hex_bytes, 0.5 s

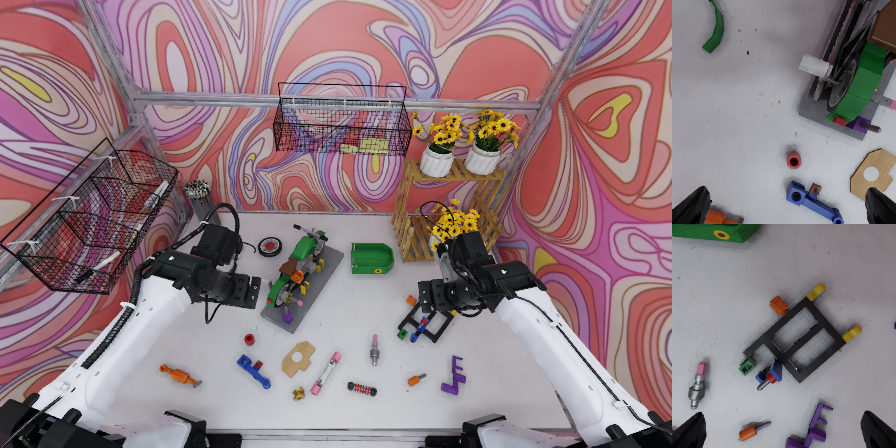R 265 623 363, -3 92 40, 100 0 9, 93. L -224 625 372, 3 92 39, 99 2 -10, 93. Camera 818, 2 72 70, 100 -2 0

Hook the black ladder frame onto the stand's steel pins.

7FA7FB7FF7F28087F70008018027FA7F3800802000
